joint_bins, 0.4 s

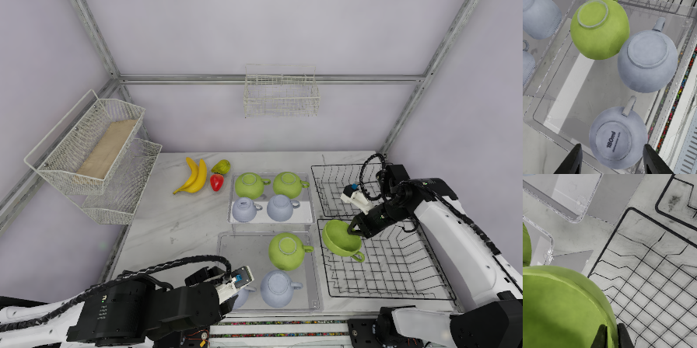R joints 4 78 73 -79 -23 -23, 237 -220 185, 7 40 -91, 49 -81 -31, 9. L joints -85 44 61 -72 -22 -9, 76 128 238, 42 -51 -75, -88 -41 -22, 45. Camera -55 59 796, 64 -1 -76, -1 -100 1

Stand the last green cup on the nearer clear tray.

151 137 148 114 102 160 0 116 111 114 149 113 157 124
